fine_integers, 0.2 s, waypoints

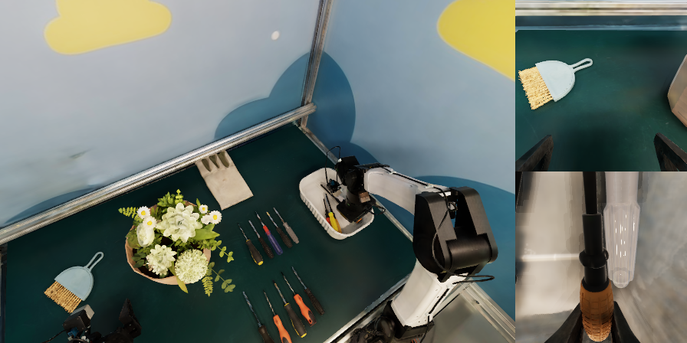R 289 -458 20, -14 -24 -96, 7 -97 24, 26. L 381 295 74, 90 -6 -43, -5 -100 3, 92. Camera 155 2 762, 50 -29 -82, -50 -87 1
28864,-45764,2027,28902,744,-2168,2557,38123,29466,7436,26150,-450,16480,9220

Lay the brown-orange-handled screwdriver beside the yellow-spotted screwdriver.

28713,-43700,8716,28965,712,-2097,1892,38128,29451,7448,26142,-454,16481,9220
